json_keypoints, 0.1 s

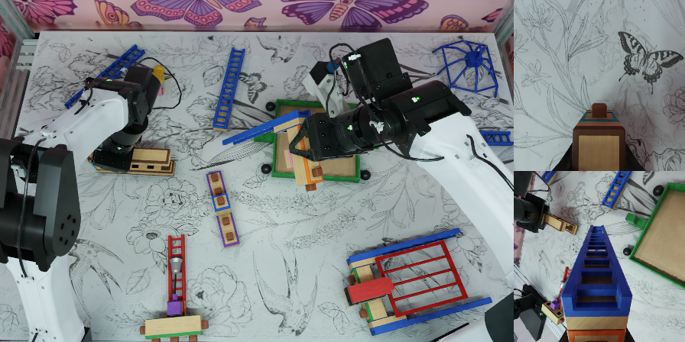R 332 -72 213, 16 59 -79, 32 -79 -52, 31. L 390 307 45, 2 49 -87, 100 -6 -1, 31. Camera 3 2 866, 40 0 -92, 0 -100 0
{"right": {"points": [312.7, -142.6, 307.8, 323.7, -51.5, 226.3, 340.2, -91.8, 199.5]}, "left": {"points": [387.2, 248.4, 149.1, 415.4, 305.8, 44.4, 364.8, 308.9, 44.8]}}

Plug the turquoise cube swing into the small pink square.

{"right": {"points": [292.2, -99.5, 317.3, 331.8, -10.7, 246.3, 333.8, -24.9, 232.4]}, "left": {"points": [387.3, 263.0, 181.7, 412.9, 304.1, 71.5, 393.1, 306.9, 69.8]}}
